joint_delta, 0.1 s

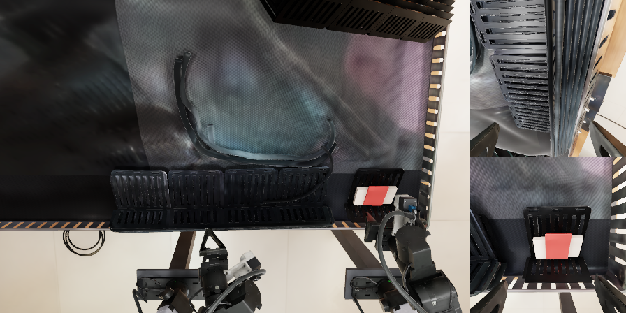R joints 19 74 64 -59 7 17, 275 -235 168, 37 1 -93, 1 -100 0, 91. L joints -51 62 52 -63 -34 44, 207 206 172, 60 16 -78, -80 5 -60, 90. Camera 603 157 1126, -18 -1 -98, 0 -100 1

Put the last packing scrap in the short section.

R503492514495511511501 L488487516505583487501
